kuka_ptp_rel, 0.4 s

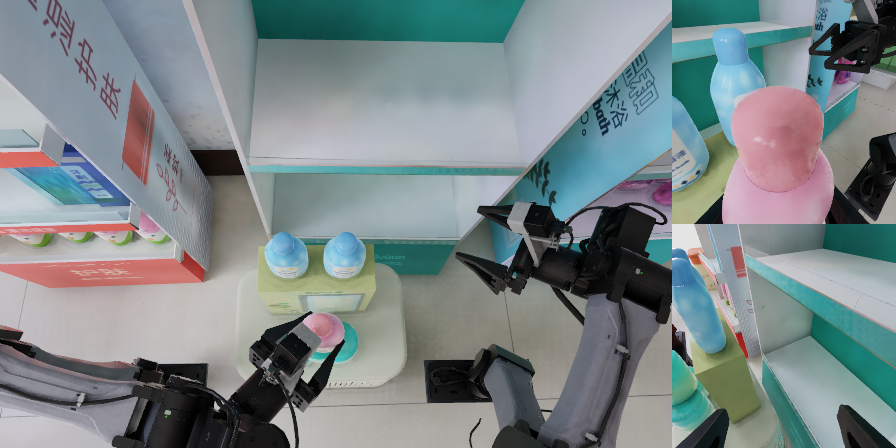R joints -27 58 65 -86 -73 -79, 201 -238 323, 49 83 -27, 86 -51 -1, 79. L joints -106 65 57 -22 -59 -29, 62 -10 308, 71 -66 -25, -67 -74 3, 56. Camera -11 -11 955, 34 -3 -94, -1 -100 3

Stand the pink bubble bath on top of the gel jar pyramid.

R: GRIP(78.1)
L: PTP_REL {A1 -0.14, A2 0.09, A3 0.22, A4 -0.33, A5 -0.25, A6 0.03}
L: GRIP(32.7)
